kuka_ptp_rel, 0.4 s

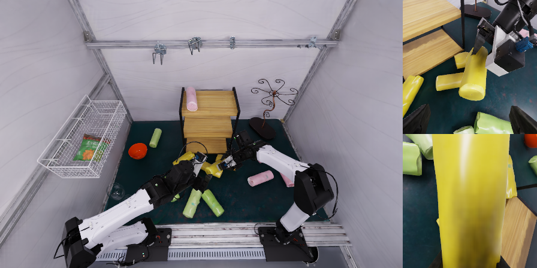R joints 27 97 71 -39 -31 -94, 311 -53 134, 11 62 -78, 77 44 46, 39. L joints -53 57 47 -23 -8 -8, 219 56 234, 63 -57 -53, -66 -75 3, 87. Camera -133 60 892, 65 0 -76, -1 -100 -1

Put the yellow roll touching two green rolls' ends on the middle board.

R: PTP_REL {A1 -0.39, A2 -0.16, A3 -0.59, A4 0.16, A5 -1.09, A6 -2.26}
R: GRIP(0.0)
L: PTP_REL {A1 -1.05, A2 0.09, A3 -0.85, A4 0.47, A5 0.65, A6 0.22}
L: GRIP(88.3)
